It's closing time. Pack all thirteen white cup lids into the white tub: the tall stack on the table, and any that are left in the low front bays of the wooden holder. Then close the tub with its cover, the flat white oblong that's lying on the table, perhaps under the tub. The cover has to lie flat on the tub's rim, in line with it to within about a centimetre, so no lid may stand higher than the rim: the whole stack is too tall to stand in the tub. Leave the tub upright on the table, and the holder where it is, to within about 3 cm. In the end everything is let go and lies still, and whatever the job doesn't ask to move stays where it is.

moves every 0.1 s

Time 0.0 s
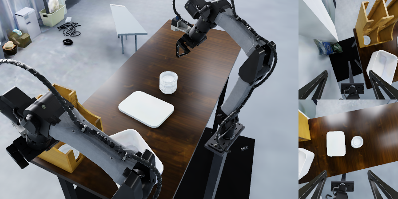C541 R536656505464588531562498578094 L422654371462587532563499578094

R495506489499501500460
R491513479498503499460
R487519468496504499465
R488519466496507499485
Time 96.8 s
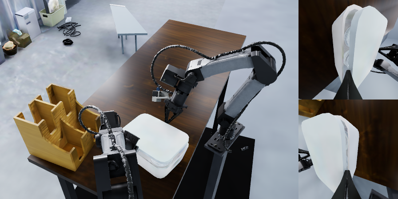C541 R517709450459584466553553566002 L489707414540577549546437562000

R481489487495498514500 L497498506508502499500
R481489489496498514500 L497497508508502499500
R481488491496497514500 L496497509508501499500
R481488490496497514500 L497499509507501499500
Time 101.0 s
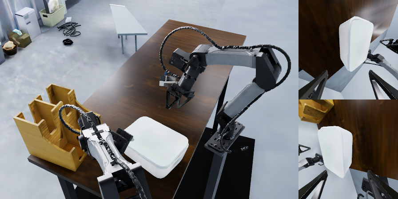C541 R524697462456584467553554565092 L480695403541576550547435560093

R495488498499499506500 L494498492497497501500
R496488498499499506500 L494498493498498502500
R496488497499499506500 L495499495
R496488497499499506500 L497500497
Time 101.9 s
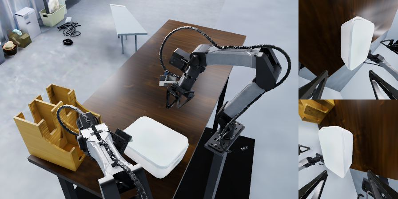C541 R524697461455583467553554565092 L479695402540577550546436562093

R496489498500499505500 L497501499
R496490498500499505500 L497501499
R496490498500499504500 L497501499
R497490498500499504500 L498500499
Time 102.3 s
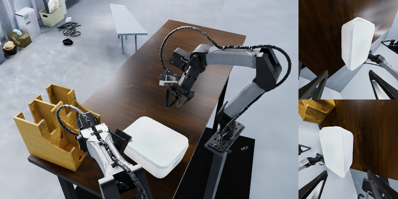C541 R524696462455583467553555565092 L479695402539577550547437562093

R497490498500499504500
R497491498500499504500
R497491498500499504500
R497491499500499504500
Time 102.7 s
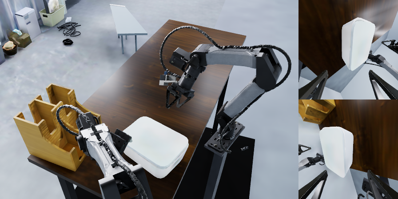C541 R524696462455583467552555565092 L478695402539578550547437562093

R497491499500499504500
R497491498500499504500
R497492498500499504500
R497492498500499504500
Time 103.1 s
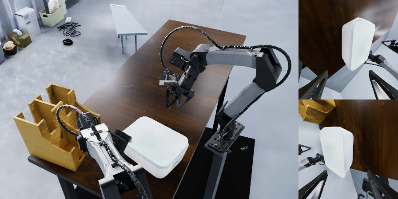C541 R524696462455583467552555565092 L478695402539578550547437562093

R497492498500499504500
R497492498500499504500
R497492498500499504500
R497492498500499504500
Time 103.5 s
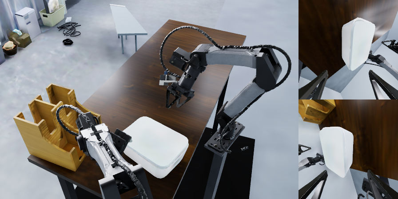C541 R524696462455583467552555565092 L478695402539578550547437562093

R497492498500499504500
done
